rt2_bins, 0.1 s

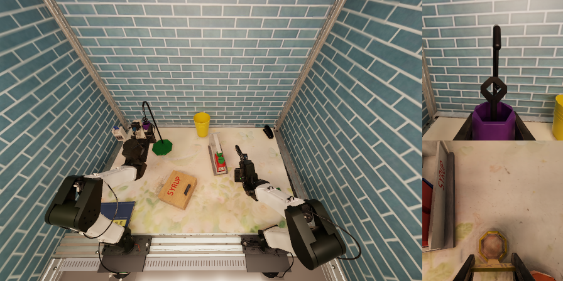R 337 -238 65, 72 0 -69, 1 -100 1, 43. L 484 265 274, 99 5 15, 5 -100 0, 40. Camera -58 -60 801, 64 -1 -77, -1 -100 1

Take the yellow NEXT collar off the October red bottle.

0 128 128 124 129 128 129 152 128 128 128 128 128 128 163
